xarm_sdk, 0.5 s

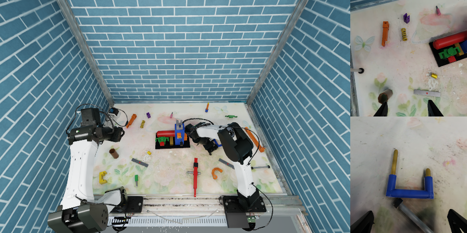R 348 -204 33, 26 -65 -71, -92 -39 1, 94. L 279 322 262, 59 -15 -79, -24 -97 0, 48. Camera -123 35 861, 64 0 -77, 0 -100 -1
right.set_servo_cartesian([348.2, -204.2, 32.5, 179.2, -44.5, -66.7])
right.set_gripper_position(847)
left.set_servo_cartesian([278.7, 322.3, 262.1, 180.0, -37.8, -14.0])
left.set_gripper_position(434)

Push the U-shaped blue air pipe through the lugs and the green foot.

right.set_servo_cartesian([362.1, -230.6, 14.4, 179.1, -44.5, -68.4])
right.set_gripper_position(846)
left.set_servo_cartesian([278.9, 322.2, 261.9, 179.9, -37.8, -14.0])
left.set_gripper_position(441)
